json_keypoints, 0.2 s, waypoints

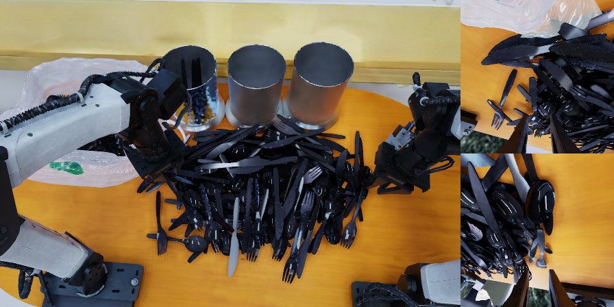R 217 -261 79, -13 30 -94, -33 -91 -25, 22. L 214 174 89, -8 -10 -99, 65 -76 2, 25. Camera -67 0 729, 46 7 -88, 8 -100 -3
{"right": {"points": [232.4, -297.1, 192.2, 223.6, -241.2, 84.2, 209.8, -279.8, 73.7]}, "left": {"points": [223.6, 185.9, 207.6, 228.3, 156.5, 89.1, 199.0, 191.0, 88.1]}}

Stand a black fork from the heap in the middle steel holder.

{"right": {"points": [230.5, -297.0, 192.6, 220.2, -241.3, 84.7, 206.3, -280.0, 74.4]}, "left": {"points": [221.8, 185.8, 207.8, 223.8, 158.3, 88.9, 195.6, 192.2, 88.8]}}
